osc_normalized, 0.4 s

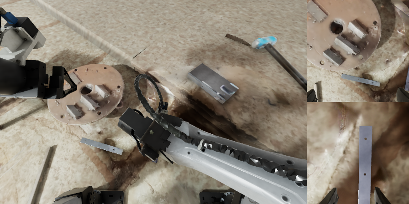R 223 16 60, 35 -4 -94, -21 -98 -4, 46. L 268 271 297, 45 -2 -89, -2 -100 1, 93. Camera 93 26 538, 49 1 -87, 1 -100 -1

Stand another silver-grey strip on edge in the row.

[0.006, -0.003, -0.001, 0.002, -0.003, -0.007, 0.01, 0.000, 0.000, 0.000, 0.000, 0.000, 0.000, -1.00]
